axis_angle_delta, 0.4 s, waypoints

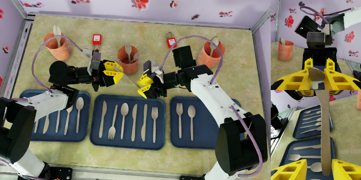R 330 -34 166, -15 91 -38, 97 5 -26, 32. L 350 42 238, 11 -99 10, -96 -8 26, 16. Camera 57 -23 879, 34 1 -94, 7 -100 1

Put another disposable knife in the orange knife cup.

right position: 1.3 -9.9 -0.4; rotation: -0.67 0.45 -0.59 23.9; gripper: 4.8
left position: 6.6 10.9 -0.3; rotation: 0.57 0.10 0.81 25.4; gripper: 0.0
